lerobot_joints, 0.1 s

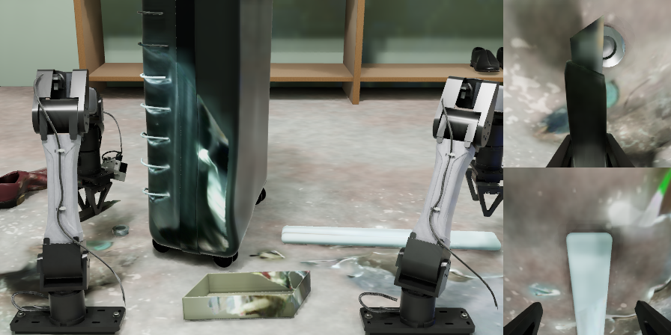R joints -34 122 110 -78 1 61, 342 -547 106, -1 1 -100, -100 8 1, 92. L joints 6 110 88 -70 1 37, 349 357 87, -4 -1 -100, -52 -86 2, 30. Camera -1019 -22 663, 94 0 -33, 1 -100 0
{"right_j1.pos": -33.8, "right_j2.pos": 121.8, "right_j3.pos": 109.8, "right_j4.pos": -77.9, "right_j5.pos": 0.6, "right_j6.pos": 60.8, "right_grip.pos": 100, "left_j1.pos": 5.9, "left_j2.pos": 109.7, "left_j3.pos": 88.2, "left_j4.pos": -70.0, "left_j5.pos": 0.8, "left_j6.pos": 36.8, "left_grip.pos": 33}

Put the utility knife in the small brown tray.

{"right_j1.pos": -33.8, "right_j2.pos": 121.8, "right_j3.pos": 109.8, "right_j4.pos": -77.9, "right_j5.pos": 0.6, "right_j6.pos": 60.8, "right_grip.pos": 100, "left_j1.pos": 7.9, "left_j2.pos": 100.0, "left_j3.pos": 77.7, "left_j4.pos": -67.9, "left_j5.pos": 0.7, "left_j6.pos": 47.6, "left_grip.pos": 22}
